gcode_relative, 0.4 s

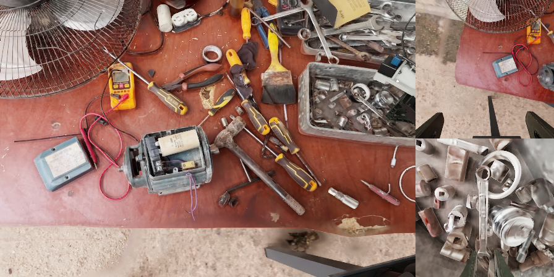R 336 -436 57, 11 4 -99, 58 -82 3, 19. L 272 358 306, 44 1 -90, 1 -100 0, 92. Camera 191 70 573, 28 -15 -95, -18 -98 10

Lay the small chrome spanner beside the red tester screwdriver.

T1 G91 G1 X0.1 Y-0.1 Z-2.1 A0.2 B0.5 C0.1 S18.8
